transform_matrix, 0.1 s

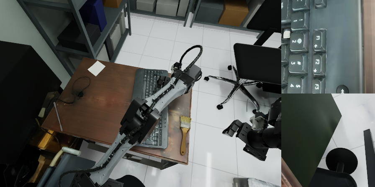R 296 -259 133, 11 16 -98, -41 -89 -19, 93. L 541 43 47, 50 39 -77, 18 -92 -35, 93. Camera 88 64 705, 48 13 -87, 26 -97 0
right matrix: 0.904 -0.411 0.115 0.296 -0.426 -0.891 0.158 -0.259 0.037 -0.191 -0.981 0.133; gripper: 0.093
left matrix: 0.847 0.179 0.501 0.541 -0.038 -0.919 0.392 0.043 0.531 -0.351 -0.772 0.047; gripper: 0.093

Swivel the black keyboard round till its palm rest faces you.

right matrix: 0.905 -0.410 0.116 0.296 -0.424 -0.892 0.159 -0.259 0.038 -0.193 -0.980 0.133
left matrix: 0.825 0.226 0.518 0.550 -0.029 -0.899 0.437 0.052 0.564 -0.376 -0.735 0.041; gripper: 0.092
